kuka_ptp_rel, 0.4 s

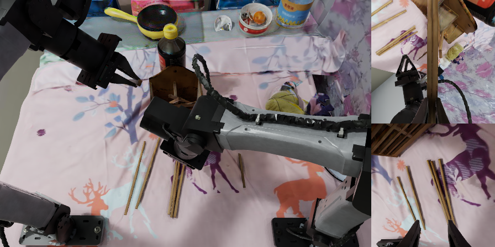R joints 66 98 76 -54 7 91, 165 17 122, 21 17 -96, -41 -88 -25, 37. L joints -23 86 100 -83 32 -84, 247 111 303, 7 -60 -80, 80 -44 40, 11. Camera -89 -3 733, 48 1 -87, 1 -100 -1

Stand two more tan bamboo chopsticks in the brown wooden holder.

R: PTP_REL {A1 0.82, A2 14.00, A3 0.97, A4 6.93, A5 6.77, A6 -11.65}
R: GRIP(38.3)
L: PTP_REL {A1 4.39, A2 7.06, A3 2.47, A4 7.87, A5 15.09, A6 -15.68}
L: GRIP(0.0)
